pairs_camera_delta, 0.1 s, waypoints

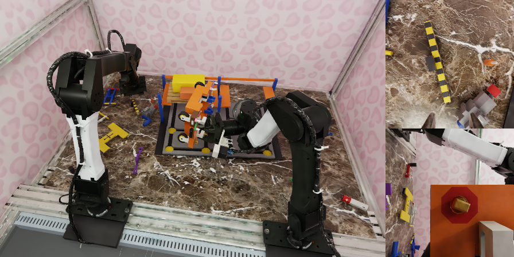R 4 7 783, -98 9 -16, 6 -65 -76, 31. L -241 -142 1000, -6 32 94, 98 -14 11, 33. Camera 746, 0 -67 -74

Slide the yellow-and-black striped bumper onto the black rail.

R: position x=+0 y=+0 z=+0 rotation rx=+0.3 ry=-0.3 rz=-0.4 grip=-31 | L: position x=-23 y=-4 z=+21 rotation rx=+4.4 ry=-8.8 rz=-6.1
